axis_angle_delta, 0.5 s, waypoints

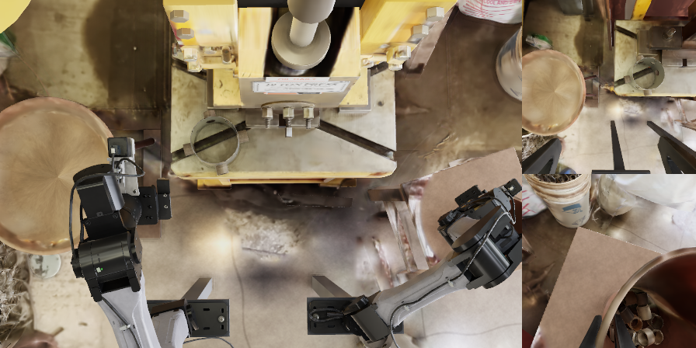R 251 -553 -136, 27 -62 -74, -83 -53 15, 13. L 275 235 316, 47 0 -88, 1 -100 1, 92. Camera 208 35 1365, 8 -2 -100, -1 -100 2

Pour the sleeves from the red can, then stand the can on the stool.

right position: 0.7 2.3 5.3; rotation: 0.79 -0.05 0.61 2.6; gripper: 0.0
